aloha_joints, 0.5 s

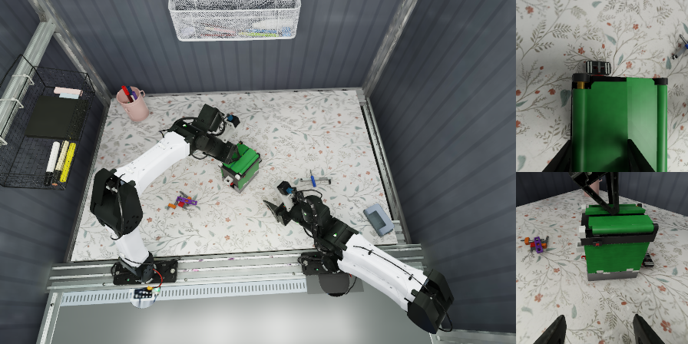R joints 45 30 10 0 0 0, 193 -118 131, 67 65 -35, 70 -72 0, 58. L joints -34 107 90 -46 16 -2, 348 10 146, 21 -48 -85, -62 -74 26, 45. Camera -146 -48 965, 46 -3 -89, -5 -100 0
[-0.590, 1.862, 1.564, -0.803, 0.274, -0.033, 0.48, 0.783, 0.528, 0.166, -0.002, 0.005, -0.003, 0.62]

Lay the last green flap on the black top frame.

[-0.585, 1.874, 1.572, -0.783, 0.277, -0.029, 0.45, 0.783, 0.528, 0.166, -0.002, 0.005, -0.003, 0.62]
